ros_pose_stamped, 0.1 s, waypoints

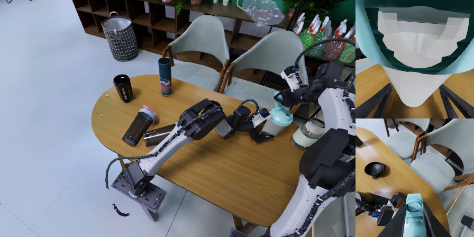R 557 -144 203, 53 48 -70, 71 -70 6, 33. L 511 -165 41, 46 -87 -17, -88 -47 7, 92. Camera -119 3 714, 56 28 -78, 46 -89 0
right_pose: {position: {x: 0.5572, y: -0.1437, z: 0.2033}, orientation: {x: -0.846, y: -0.367, z: -0.365, w: 0.125}}
right_gripper: {position: 0.0331}
left_pose: {position: {x: 0.5112, y: -0.1653, z: 0.0407}, orientation: {x: 0.668, y: -0.372, z: 0.539, w: 0.354}}
left_gripper: {position: 0.0918}

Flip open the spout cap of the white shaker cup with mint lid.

right_pose: {position: {x: 0.5590, y: -0.1428, z: 0.2033}, orientation: {x: -0.844, y: -0.367, z: -0.370, w: 0.130}}
right_gripper: {position: 0.0585}
left_pose: {position: {x: 0.5129, y: -0.1599, z: 0.0707}, orientation: {x: 0.634, y: -0.371, z: 0.577, w: 0.356}}
left_gripper: {position: 0.0929}
